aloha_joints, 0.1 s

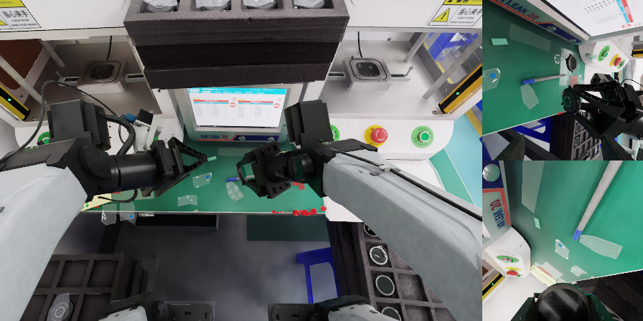R joints 11 82 44 -24 -34 78, 291 -6 96, 28 63 -73, -76 -32 -56, 46. L joints 16 70 46 -44 51 -10, 270 100 160, 43 -68 -59, 5 -63 77, 66. Camera 55 4 548, 51 0 -86, 1 -100 0
[0.277, 1.228, 0.803, -0.777, 0.892, -0.169, 0.71, 0.188, 1.429, 0.772, -0.416, -0.594, 1.369, 0.49]

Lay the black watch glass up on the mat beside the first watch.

[0.358, 1.234, 0.880, -0.913, 0.762, 0.050, 0.71, 0.290, 1.436, 0.762, -0.338, -0.354, 1.296, 0.42]
